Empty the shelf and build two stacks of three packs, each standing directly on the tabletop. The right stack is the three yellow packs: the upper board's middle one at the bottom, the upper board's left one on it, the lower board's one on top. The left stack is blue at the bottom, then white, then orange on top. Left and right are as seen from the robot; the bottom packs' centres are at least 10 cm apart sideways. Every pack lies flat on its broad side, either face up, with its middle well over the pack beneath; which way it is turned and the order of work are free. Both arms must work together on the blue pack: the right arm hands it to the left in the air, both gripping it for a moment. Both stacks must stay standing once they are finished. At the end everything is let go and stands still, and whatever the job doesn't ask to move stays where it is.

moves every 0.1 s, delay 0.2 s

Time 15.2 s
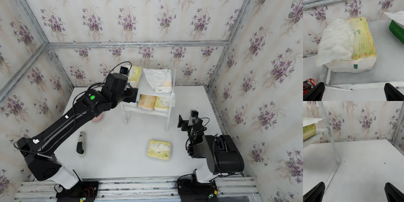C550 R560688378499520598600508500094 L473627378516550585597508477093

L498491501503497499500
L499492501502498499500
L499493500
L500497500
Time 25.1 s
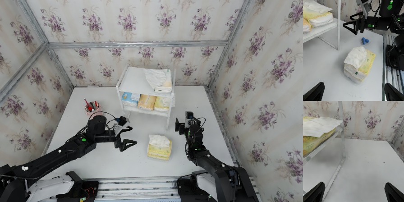C550 R553682369498527596600494504094 L480668337589538526537476410093

R490490476492501479500 L435501522482466492500
R486476478497501480494 L441504519483471492500
R485466480502501481494 L445506516484474492500
R481472483502500480500 L449505513485478491500
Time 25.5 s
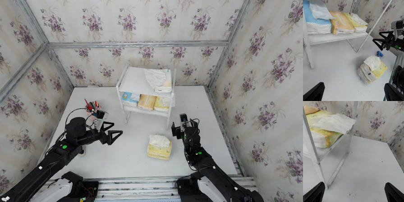C550 R545677360497531595597478510092 L455663345575534557566459437093

R478481485501500479500 L452503511487480490500
R473489487499499477500 L452500511489481489500
R470493489499498476500 L453497511491481489500
R458492492503495473500 L453493512492481488500
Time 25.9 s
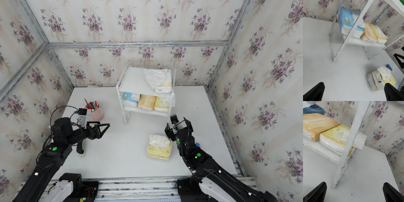C550 R535669355495528596592464516089 L440663349563535569574448458093

R447490495506493471500 L452490512493481487500
R439491497508491469500 L446486515495479486500
R436487499510490470500 L442485517495477485500
R433483499512489471500 L450488516496481486500
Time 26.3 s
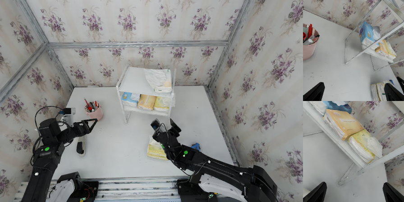C550 R517671351491532594574439528089 L423662353550534580575437480093

R429480499513488471500 L460487514498485489500
R426482498513488470500 L477487510501491494500
R425484498513488470500 L488488507502495497500
R428489505513492471500 L494487505503498499500
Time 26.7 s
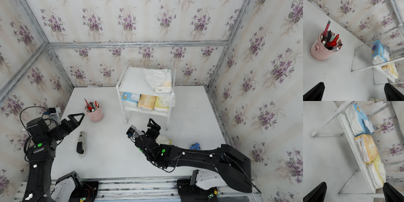C550 R490672350485529595540414532089 L407662357536535586567426501093

R430494513514497473500 L495488504503498500500
R455505531513508476500 L495489504503498501500
R480513543512518479500 L494490504503498501500
R501512542510521485500 L495491504503498501500
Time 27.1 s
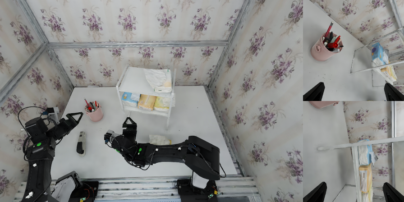C550 R469673352484524596515405526088 L407661357537534587566425501093

R511507539509521490500 L496495503
R512498523506514495500 L498499502
R507493511505509498500 L498501501
R503492504503505500500 L499501500
